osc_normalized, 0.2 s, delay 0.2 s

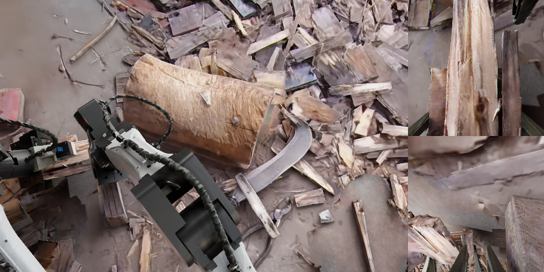R 347 268 82, 6 41 -91, -89 -40 -24, 23. L 357 381 67, 46 -35 -82, -86 -40 -31, 89. Camera 47 -5 990, 41 5 -91, 13 -99 0

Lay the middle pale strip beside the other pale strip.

[0.019, 0.025, 0.007, 0.006, -0.005, 0.000, 0.49, -0.001, 0.005, -0.007, -0.009, 0.001, 0.003, -0.68]
